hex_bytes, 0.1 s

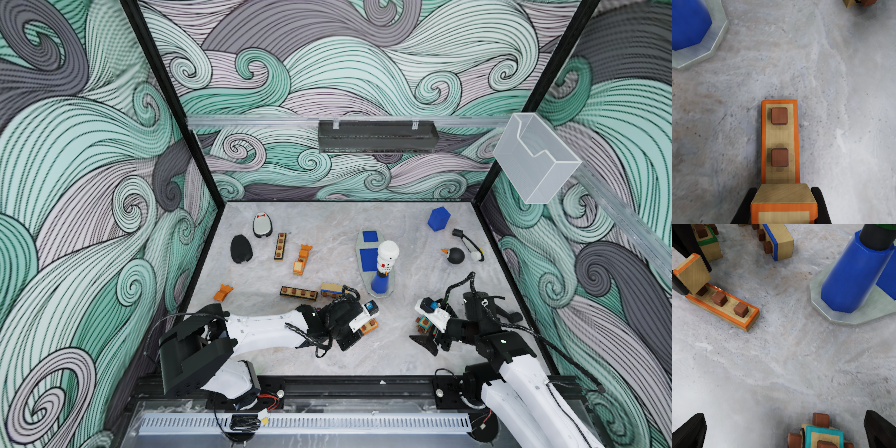R 248 785 304, -64 65 42, 52 -4 85, 95. L 66 817 294, 50 82 28, 49 0 -87, 31. Camera 869, 0 75 66, 100 0 0

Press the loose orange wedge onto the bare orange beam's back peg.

80080080080080080008280380C7FA800800800FFF
